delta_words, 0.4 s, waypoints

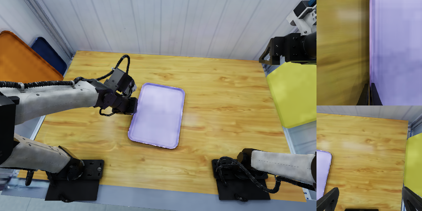R 355 316 313, -2 89 45, 100 1 2, 94. L -107 592 275, 34 93 15, 93 -31 -19, 4. Camera 615, 0 89 45, 100 0 0

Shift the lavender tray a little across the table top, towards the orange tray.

R right 0 L right 2 away 3 tipaway 1 tipright 1 close 4
